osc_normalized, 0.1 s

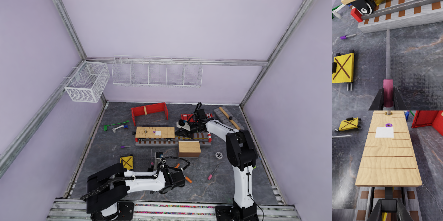R 416 -23 74, -2 85 -53, 100 3 0, 20. L 205 124 61, 67 35 -65, 14 -92 -35, 12. Camera -51 50 859, 64 1 -77, 3 -100 1

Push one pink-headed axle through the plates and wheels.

[0.000, 0.000, 0.000, 0.000, 0.000, 0.000, 1.00, 0.064, 0.077, 0.004, 0.091, 0.011, -0.020, 1.00]
